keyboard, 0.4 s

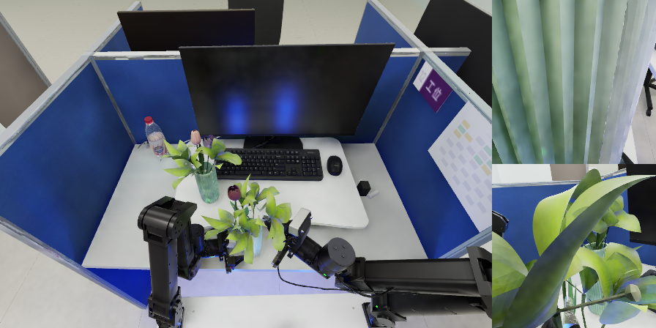R 45 583 296, -79 -15 59, 57 15 81, 3. L -8 800 319, 98 14 17, 18 -2 -98, 72. Camera 854, -1 77 64, 100 2 0

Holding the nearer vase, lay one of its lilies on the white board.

R> d13 r54 s8 x3 L> s1 x7
